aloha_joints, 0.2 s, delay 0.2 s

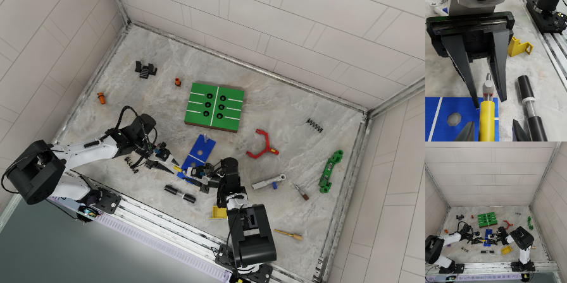R joints 33 107 32 42 -63 -30, 206 8 77, -18 95 -26, -98 -18 1, 28. L joints -22 89 37 -8 61 53, 208 58 102, -13 -90 -42, -99 11 7, 33. Camera 128 -128 1012, 24 10 -97, 40 -92 0
[-0.377, 1.561, 0.645, -0.145, 1.071, 0.931, 0.34, 0.578, 1.874, 0.559, 0.737, -1.107, -0.528, 0.29]

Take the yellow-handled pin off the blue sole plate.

[-0.393, 1.555, 0.646, -0.115, 1.042, 0.908, 0.35, 0.582, 1.885, 0.566, 0.743, -1.091, -0.525, 0.29]
